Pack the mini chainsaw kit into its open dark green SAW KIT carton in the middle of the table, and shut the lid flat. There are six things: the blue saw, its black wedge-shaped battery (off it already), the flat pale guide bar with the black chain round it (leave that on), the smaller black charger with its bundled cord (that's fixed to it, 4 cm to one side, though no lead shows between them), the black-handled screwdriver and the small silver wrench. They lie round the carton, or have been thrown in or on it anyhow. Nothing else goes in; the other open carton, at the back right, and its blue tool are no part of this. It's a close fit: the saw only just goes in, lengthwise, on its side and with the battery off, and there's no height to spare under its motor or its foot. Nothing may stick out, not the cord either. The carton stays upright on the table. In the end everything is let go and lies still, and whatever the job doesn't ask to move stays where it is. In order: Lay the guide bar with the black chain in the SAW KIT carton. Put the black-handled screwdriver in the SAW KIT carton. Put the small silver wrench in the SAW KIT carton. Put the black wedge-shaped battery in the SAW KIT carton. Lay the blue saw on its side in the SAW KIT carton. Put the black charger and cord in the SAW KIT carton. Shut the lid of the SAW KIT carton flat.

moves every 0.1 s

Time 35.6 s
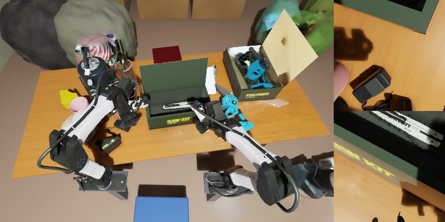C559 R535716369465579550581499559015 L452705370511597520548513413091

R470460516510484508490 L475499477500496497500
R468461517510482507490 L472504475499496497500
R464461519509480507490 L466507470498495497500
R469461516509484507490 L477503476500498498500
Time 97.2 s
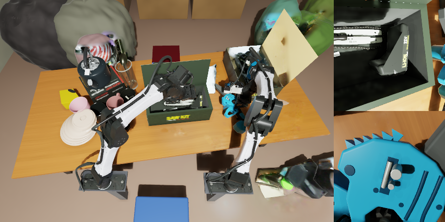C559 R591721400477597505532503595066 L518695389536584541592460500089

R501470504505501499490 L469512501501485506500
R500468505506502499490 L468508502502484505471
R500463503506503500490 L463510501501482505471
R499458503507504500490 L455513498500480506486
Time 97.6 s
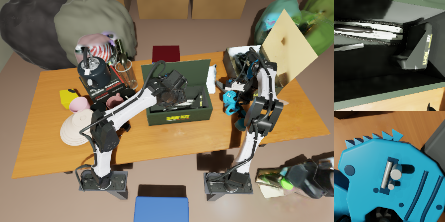C559 R591714400477597506532501595066 L508697384529585543593464510060

R499464504508504500490 L463510503501483505500
R498464503508507500490 L461509505502482505500
R495460501508511501490 L457512504501481506500
R494453501509514501490 L451514501500479507500
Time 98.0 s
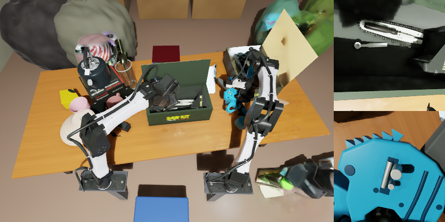C559 R592711401478597509537500593066 L497697382521586546591466523060

R494454501509512501490 L460511504501482506500
R493450500510514502490 L459511503500482506500
R492449499511516502490 L455513500499481507500
R491447499511519503490 L449515498499479508500
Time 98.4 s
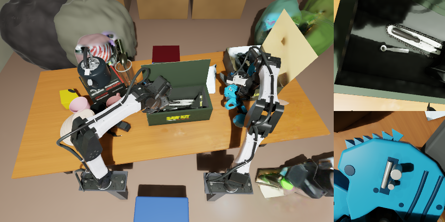C559 R591704401480597513547498588066 L485699379512587547588468536060

R491452499510516503490 L459512501500482507500
R491452500510516504490 L459512501500482507500
R490452499510517505490 L456515499499481507500
R489449498510519505490 L449517497498479508500
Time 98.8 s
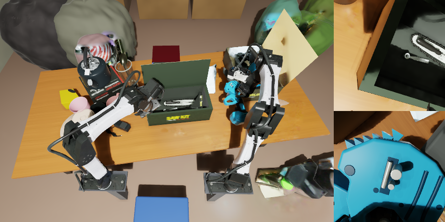C559 R590698401481597518559497580066 L474700376502588547582472549060

R489451498510516505490 L460513500499483507500
R489449498510516505490 L462518500499483507500
R489449498510517506490 L461525498499482507500
R489448498509519507490 L455530497498480508500
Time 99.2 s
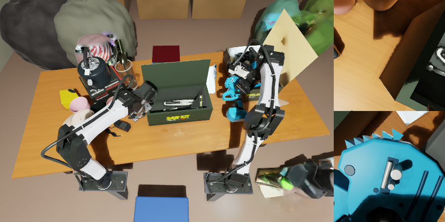C559 R588691401482596522570497571066 L463705373493590544575476562060

R490454497509516506490 L466522501499483507500
R487458497509516507490 L467522502500483506500
R484464496507517507490 L465527500500483506500
R481462496507518508490 L459533498498481507500
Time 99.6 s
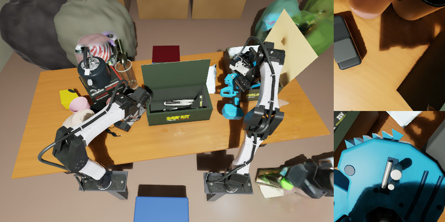C559 R586687401482595524580500560066 L454712371486591540566478572060

R483462496508515507490 L467526499498484507500
R480464494509517507490 L467526499499484507500
R477466493508518508490 L465528499499483507500
R472470491506520509490 L460532496498481507500
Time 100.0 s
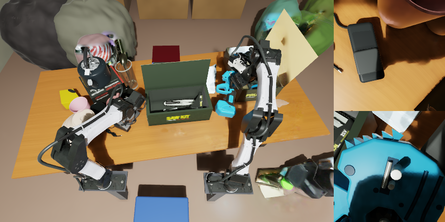C559 R581683401483595528587501549066 L445719369479591535555482581060

R465476488502523511490 L464528497498483507500
R463480490500527512490 L468524497498485507500
R461482490498530512490 L477516500499490506500
R462481490498532512490 L484510501500493506500
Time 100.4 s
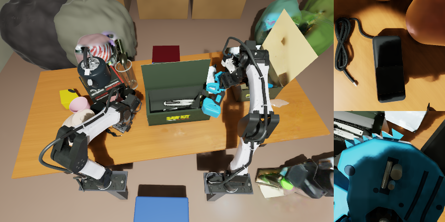C559 R569684398484595525595508529066 L439725367474592530546484587060

R463480490498533511490 L488507502500495506500
R464479490499534510490 L489506503500496506500
R464479490500534509490 L489506503500496506500
R464479490501535509490 L489506503500496506500
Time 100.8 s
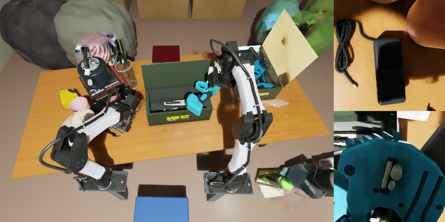C559 R556685396488597522599512502066 L438725368473591531545484588060

R464479490504535508490 L491506502499497506500
R466479491506536508490 L494506501498498504500
R467479491508536508490 L497505500499499503500
R468478492509536508490 L499502500
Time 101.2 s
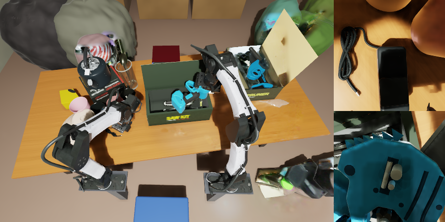C559 R543686393494597523596512474066 L436726368468590530543486589060

R470476493510537508490
R470476495511537508490
R470476498512537508490
R471477501513536507490
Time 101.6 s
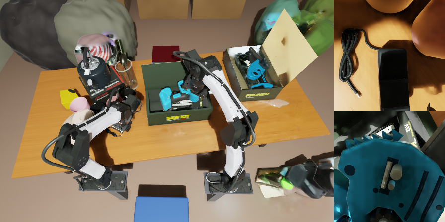C559 R530685388499596526585515449066 L436726368468590530543486589060

R482480507512529506490
R486488510510527505490
R489491510509524503490
R492489512510521502490
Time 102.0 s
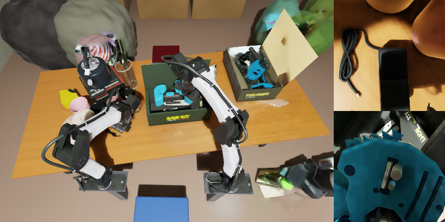C559 R523687387505596527573515433066 L436726368468590530543486589060

R494490512509515502490
R498491512508511502490
R501491513508509501490
R502491513507508500490
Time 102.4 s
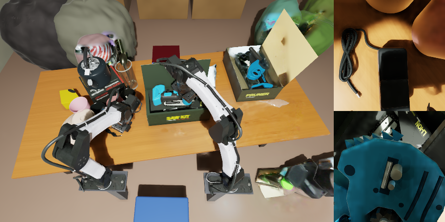C559 R521690387508597524568513428066 L436726368468590530543486589060

R502491512507507500490
R502491512508506501490
R502490512508505501490
R502491512507504500490
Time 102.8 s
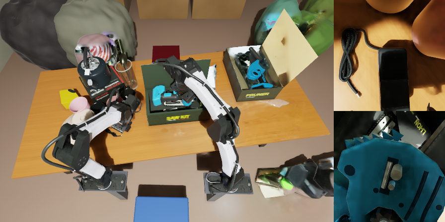C559 R521692387509597523567511426066 L436726368468590530543486589060

R502491511507504500490
R502489511508504500490
R503485510508504501490
R503483510509504501490
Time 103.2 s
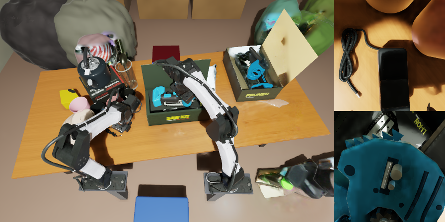C559 R520693388510597521567509426066 L436726368468590530543486589060

R503483510509504501490
R503483510509504502490
R503486509508503501490
R503489507506502501490
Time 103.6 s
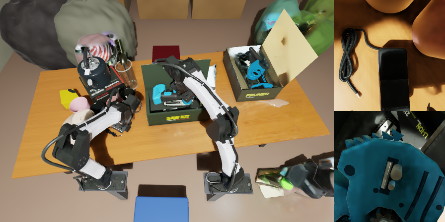C559 R521692389511596525565512425066 L436726368468590530543486589060

R503490504505502501490
R502491502503501501490
R502492500
R502493499
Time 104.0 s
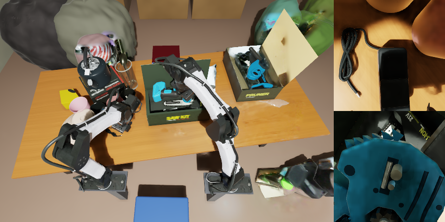C559 R520690391510595528564515425066 L436726368468590530543486589060

R502497498
R502498498
R502498498
R501498498
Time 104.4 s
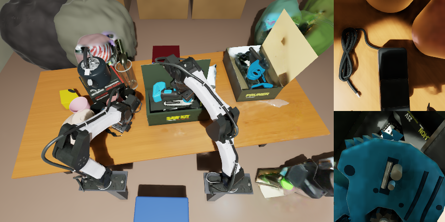C559 R521690390511595528564515425066 L436726368468590530543486589060

R500498498
R500498498
R501498499
R501498499
R500498499
R500498499
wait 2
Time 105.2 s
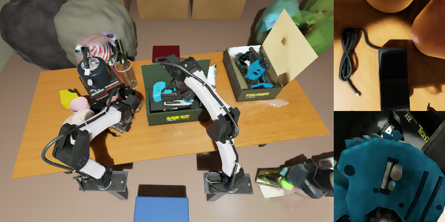C559 R521690390510595528564515425066 L436726368468590530543486589060

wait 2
R499504500
R499507501499499500490
R497516502496499499490 L498505501
R495525502493498499490 L496511503
R492535503491498497490 L493521504
